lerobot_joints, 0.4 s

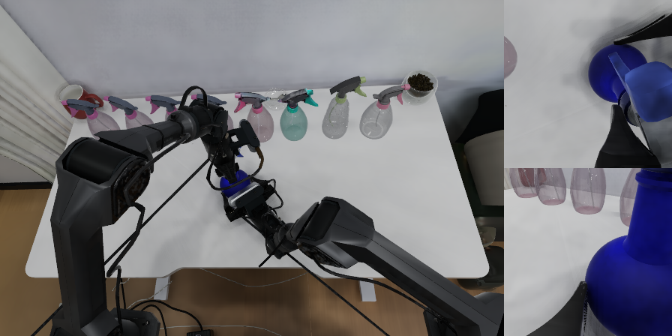R joints 55 167 -87 25 -60 -6, 377 119 28, 79 54 -30, 56 -83 -1, 84. L joints -23 129 -85 2 49 41, 383 132 129, 1 -1 -100, -92 -39 0, 33. Camera 2 -1 850, 47 9 -88, 0 -100 -10
{"right_j1.pos": 54.8, "right_j2.pos": 166.9, "right_j3.pos": -87.4, "right_j4.pos": 24.7, "right_j5.pos": -59.8, "right_j6.pos": -6.1, "right_grip.pos": 84, "left_j1.pos": -22.6, "left_j2.pos": 129.2, "left_j3.pos": -85.2, "left_j4.pos": 1.5, "left_j5.pos": 49.0, "left_j6.pos": 41.3, "left_grip.pos": 33}

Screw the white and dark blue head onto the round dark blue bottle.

{"right_j1.pos": 54.9, "right_j2.pos": 167.0, "right_j3.pos": -87.4, "right_j4.pos": 24.6, "right_j5.pos": -60.0, "right_j6.pos": -6.4, "right_grip.pos": 100, "left_j1.pos": -23.1, "left_j2.pos": 128.9, "left_j3.pos": -85.8, "left_j4.pos": 1.9, "left_j5.pos": 50.1, "left_j6.pos": 41.4, "left_grip.pos": 57}
